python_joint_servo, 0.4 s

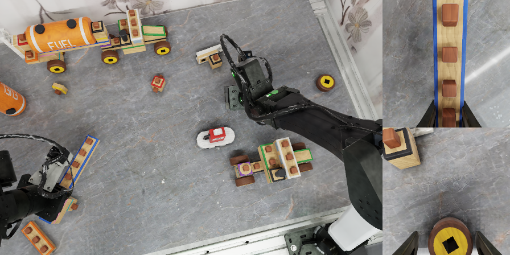R joints 18 112 64 -13 12 20, 432 -202 23, 51 -5 -86, -9 -100 0, 71. L joints 6 80 51 -52 12 43, 258 303 91, 19 -17 -97, -60 -80 3, 31. Camera 162 7 759, 26 -6 -96, -22 -98 0
right.servo_j([0.306, 1.948, 1.120, -0.234, 0.201, 0.354])
right.gripper.move(0.071)
left.servo_j([0.107, 1.389, 0.898, -0.913, 0.207, 0.749])
left.gripper.move(0.031)

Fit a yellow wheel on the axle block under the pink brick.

right.servo_j([0.302, 1.953, 1.107, -0.232, 0.197, 0.351])
right.gripper.move(0.072)
left.gripper.move(0.000)
